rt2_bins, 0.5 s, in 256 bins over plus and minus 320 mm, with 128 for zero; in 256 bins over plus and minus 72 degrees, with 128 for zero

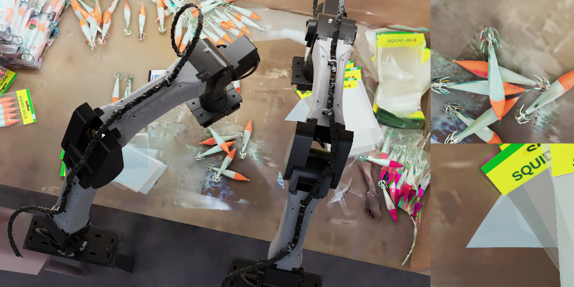R 429 -222 116, -3 0 -100, 10 -99 -1, 21. L 311 -35 139, -3 -8 -100, 69 -72 4, 44. Camera -75 -114 1168, 30 6 -95, 21 -98 0

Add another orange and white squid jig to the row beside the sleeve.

0 128 128 128 128 128 128 199 128 128 128 128 128 127 131
